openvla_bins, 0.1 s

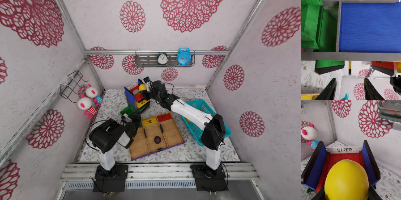R -46 -71 727, -61 -32 72, 75 -51 41, 53. L -90 95 795, 20 -74 64, 0 -65 -76, 49. Camera 800, 0 -64 -77

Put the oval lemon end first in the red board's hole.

120 122 133 128 128 128 134 128 128 128 128 128 128 137
